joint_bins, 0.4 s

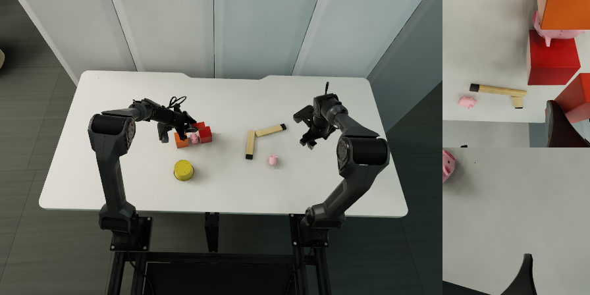R joints 0 99 -62 -16 60 -26, 296 -357 143, -6 -21 -98, 53 -83 15, 60. L joints -6 119 -67 -66 43 -61, 391 105 102, 15 -68 -72, 98 22 -1, 29. Camera -189 25 1021, 47 -3 -88, -2 -100 2

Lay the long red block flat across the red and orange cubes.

128 128 128 128 128 128 150 128 134 134 115 124 146 43
